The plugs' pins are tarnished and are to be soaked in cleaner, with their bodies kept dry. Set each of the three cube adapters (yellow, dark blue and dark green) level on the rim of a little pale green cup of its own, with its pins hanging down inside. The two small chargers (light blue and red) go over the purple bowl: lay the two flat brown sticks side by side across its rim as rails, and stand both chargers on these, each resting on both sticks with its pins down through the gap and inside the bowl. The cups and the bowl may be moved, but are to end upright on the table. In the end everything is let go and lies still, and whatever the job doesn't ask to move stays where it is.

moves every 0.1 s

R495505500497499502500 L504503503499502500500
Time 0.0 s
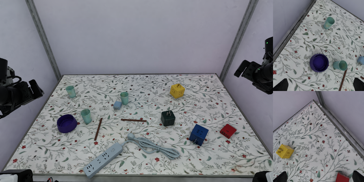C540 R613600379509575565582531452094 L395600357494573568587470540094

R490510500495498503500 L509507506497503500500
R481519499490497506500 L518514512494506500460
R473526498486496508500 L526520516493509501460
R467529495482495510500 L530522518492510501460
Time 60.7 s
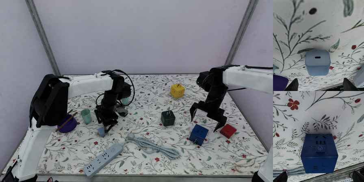C540 R571644353480595476580502441094 L458651362470592476559498419065

R494527493 L499517502502500498500
R492530493 L499520504503500498500
R491531496 L500520505504500497500
R492527499 L501516506505500496500
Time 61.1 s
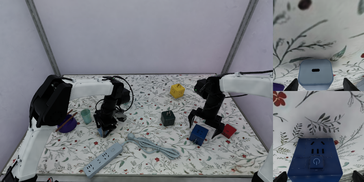C540 R570652350481595475581501441094 L456658359468591474559498419065

R494523501 L502513507505500496500
R495516502 L504505509505500495500
R496510501 L506500511505500495500
R497507500 L505497510505500495500
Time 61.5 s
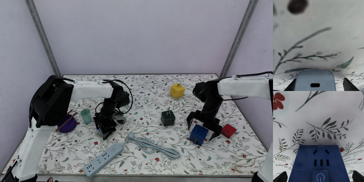C540 R569656351480595477581503441094 L456660359468592475559498419065

R498506499 L505497509504500496500
R499505498 L504497509504500496500
R499505497 L504497509504500496500
R499505497498501500460 L504497508504500496500
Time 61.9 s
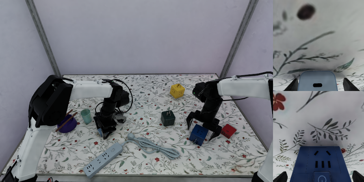C540 R569656350479595477580503440088 L456660360470593477559499419065

R499504498499501500460 L503497505502500497500
R499502499500501500463 L502499502501500499460
R500501500500500500485 L500501499500500500460
R500501499500500500485 L500501498499500501471
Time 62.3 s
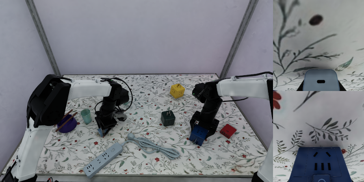C540 R569657350479595476580502440059 L457659362472594479559499419038

R500501499500500500485 L500501499499500501486
R500491499 L500501499499500501486
R500481498 L500501499499500501486
R499463500 L500492499
R499445502 L500482498
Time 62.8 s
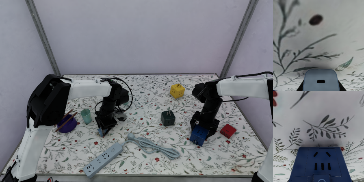C540 R569655350480595475580501440059 L457659362472594479559499419038

R495437514506496500490 L499463499500500499490
R492438522510493500490 L500446500502499498490
R489450526514489498490 L497440504505496492490
R488460530516487497490 L494439509508493487490
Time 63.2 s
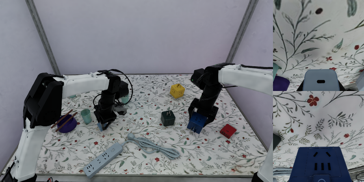C540 R564641357479596483582507444059 L457648363476595482559500420038

R487471536518485495490 L489451513509490483490
R486477541519484495490 L488464518509488481490
R484483545519484494490 L489478519508488479490
R482485547520484494490 L492488521509489478490
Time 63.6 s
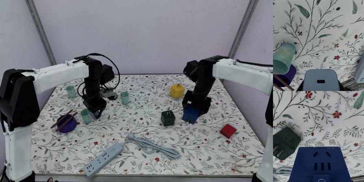C540 R559637366485599493589511456059 L450635368492599490569498428038

R479483550523485495490 L495491524511489476490
R477481552525485496490 L497490528514490475490
R475479552526485496490 L497487531516490474490
R473478554526486496490 L496486532518491474490
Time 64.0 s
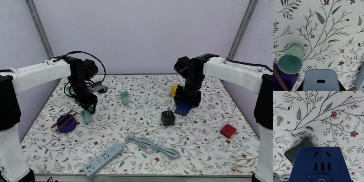C540 R551636377488599507595513471059 L443633373511599500577491437038

R470478554527486496490 L495486532520492474490
R469477554527487496490 L493485532521492475490
R468475553528488496490 L492483532524493476490
R466472553529488497490 L491481534525494476490
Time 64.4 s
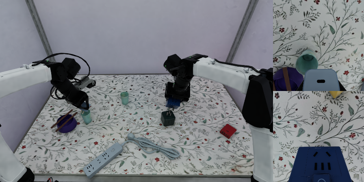C540 R542635387489597521598514485059 L436631378528594517582486445038

R465470553530489497490 L489480532527495477490
R464468552530490498490 L487478531529496478490
R462466551530491498490 L485478527531497480490
R460464550531491498490 L484476525532498481490
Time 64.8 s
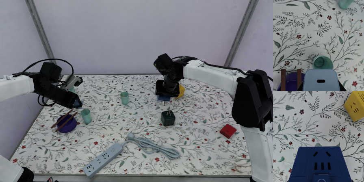C540 R531634397489592537599513498059 L426630381539584538585483450038

R459461548531492498490 L483475522534499483490
R458460546532493499490 L482475520535499485490
R457457543532494500490 L483476516535501487490
R457456542533495500490 L485476513534502489490
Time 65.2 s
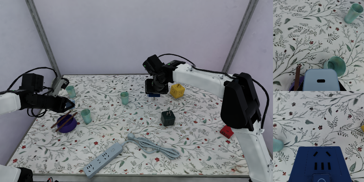C540 R518633404487584552599509510059 L417630381544568558587484453038

R455454539533496501490 L488477511532503492490
R454452538534496501490 L491478509530503494490
R454451533534497502490 L494481506528504496490
R453449531535498503490 L494483505527504497490
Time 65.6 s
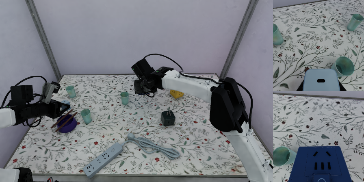C540 R504632409484573566598504519059 L412631379545554571588488453038

R453449526535500504490 L495487503524504498490
R453447524536501505490 L496489502523504499490
R456450519535503507490 L499493503520504500490
R459452515534504508490 L501497503518504500490
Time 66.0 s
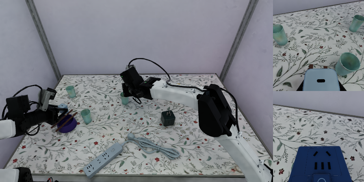C540 R490632411481558579597498525059 L409634377545545577588493453038

R467458512531505509490 L503499506516505500490
R474461511528506509490 L503502507513505500490
R485460512523506509490 L503498508511504500490
R494464513519506509490 L503493507511504500490
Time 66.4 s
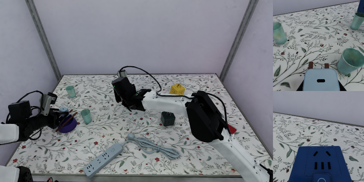C540 R480634410479545587597496526059 L409638377546542578588494452038

R500469513515506508490 L504490507510504500490
R502474511513506507490 L504492506509504500490
R503480510511506506490 L504494505507504500490
R503484509509505505490 L504495504507504500490
